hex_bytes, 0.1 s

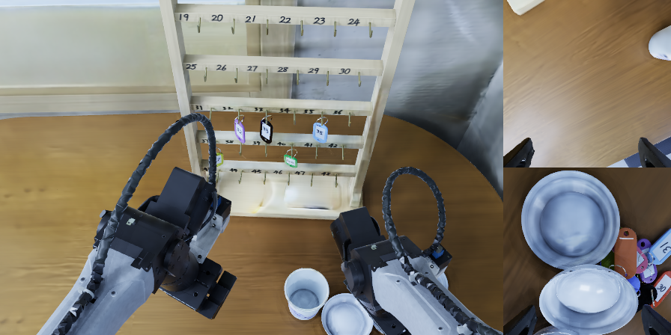R 207 909 281, 33 94 9, 54 -11 -83, 93. L -98 802 291, 11 98 17, 86 -1 -50, 93. Camera 947, -1 86 51, 100 2 0

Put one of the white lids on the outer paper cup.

800800800800800800000800800800800800800004
